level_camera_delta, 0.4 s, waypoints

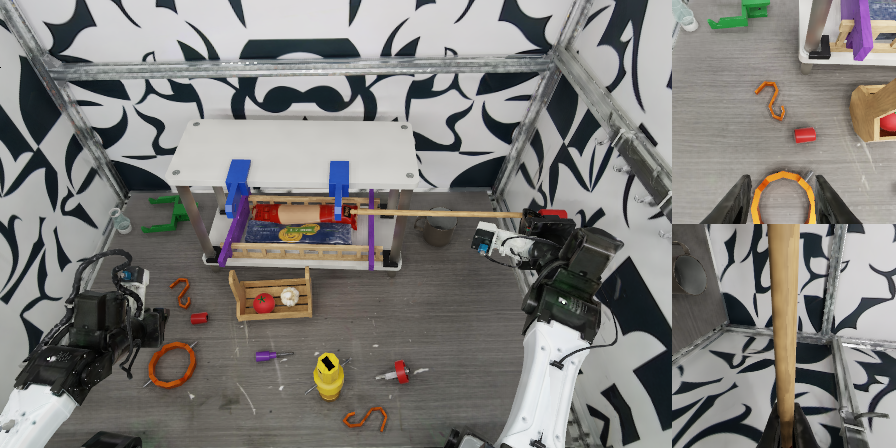R 340 545 464, 5 24 97, 0 -97 24, 9. L -370 728 367, 0 70 71, 100 1 0, 46. Camera 889, 0 77 63, 100 1 0

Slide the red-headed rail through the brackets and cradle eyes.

R501502500500500500491 L556515514533494498497
